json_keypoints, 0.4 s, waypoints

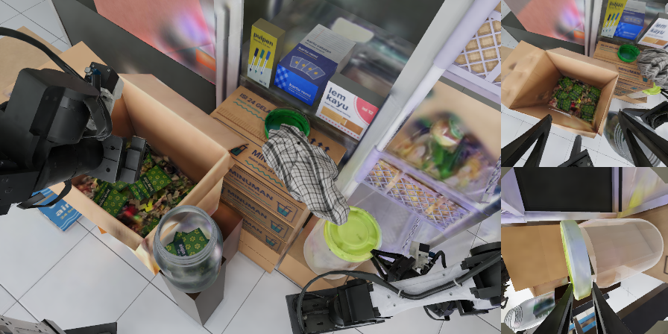R 117 -451 412, 80 46 -39, -33 -20 -92, 25. L 256 111 830, 63 -29 -72, -43 -90 -1, 91. Camera -81 -10 1297, 49 -15 -86, -16 -98 8
{"right": {"points": [21.8, -506.7, 458.3, 125.0, -446.9, 432.3, 110.0, -455.8, 391.1]}, "left": {"points": [179.7, 146.4, 915.9, 231.8, 61.4, 829.2, 279.3, 161.5, 830.4]}}

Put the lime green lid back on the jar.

{"right": {"points": [23.3, -501.8, 457.4, 125.9, -442.3, 430.6, 113.2, -449.4, 394.6]}, "left": {"points": [179.7, 146.2, 915.9, 231.7, 60.9, 829.1, 279.5, 161.9, 830.5]}}
